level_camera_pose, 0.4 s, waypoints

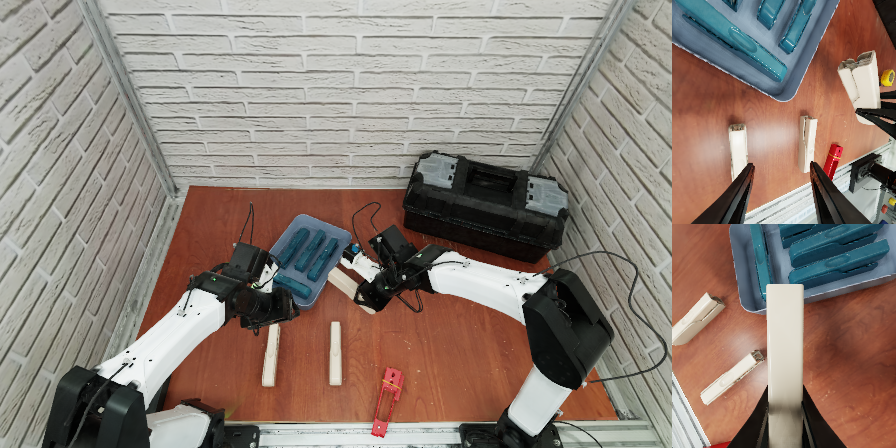R 69 777 430, -48 86 17, 60 18 78, 25. L -107 756 372, 42 87 25, 90 -44 2, 56. Camera 877, 1 77 64, 100 -1 0
R517694357452586517560518578025 L473689343542587525590456502056

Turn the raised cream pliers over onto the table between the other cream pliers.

R514676360415551516551570550000 L487674357588541523543410494056
